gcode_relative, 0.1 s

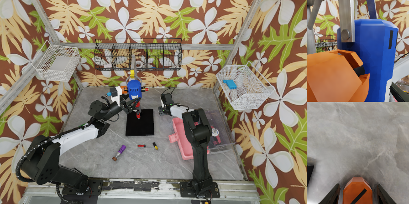R 501 -134 19, 56 14 -82, 26 -97 1, 55. L 349 29 352, 49 -82 29, -85 -52 -1, 62. Camera -127 -66 871, 64 1 -77, 2 -100 0

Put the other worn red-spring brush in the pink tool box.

T1 G91 G1 X-3.5 Y0.1 Z11.5 A-0.3 B0.1 C0.8 S55.8
T2 G91 G1 X0.0 Y0.0 Z0.0 A0.0 B0.0 C0.0 S49.9
